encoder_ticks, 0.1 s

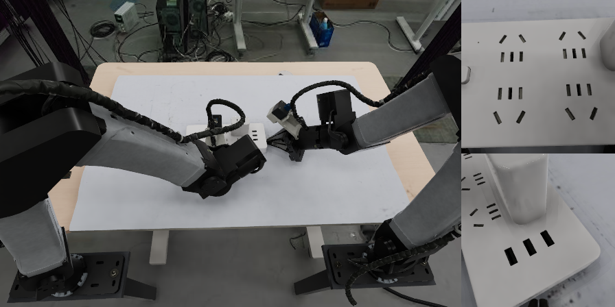R joints 13 102 32 21 -39 -35, 312 -126 17, 34 73 -59, 90 -44 -3, 3. L joints -63 111 54 -10 -41 -55, 268 26 15, 72 4 -69, 2 -100 -3, 91. Camera -72 10 559, 54 -4 -84, -4 -100 2
2201,3207,2409,2282,1601,1653,3,1326,3309,2660,1931,1577,1423,91

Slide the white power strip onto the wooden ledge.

2257,3271,2485,2309,1658,1721,2,1402,3258,2602,2012,1624,1525,92
